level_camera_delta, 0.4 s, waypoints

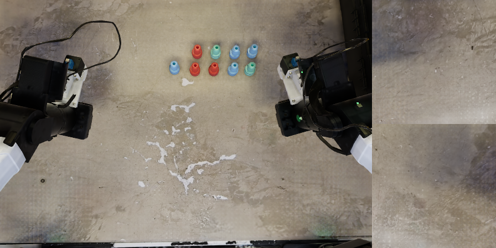R 225 659 166, -7 96 26, 96 0 27, 28. L -222 653 159, 6 95 29, 98 0 -21, 37. Camera 752, 1 98 21, 100 -1 0

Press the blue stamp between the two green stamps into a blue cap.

R503497498502500501501 L500500500500500500501
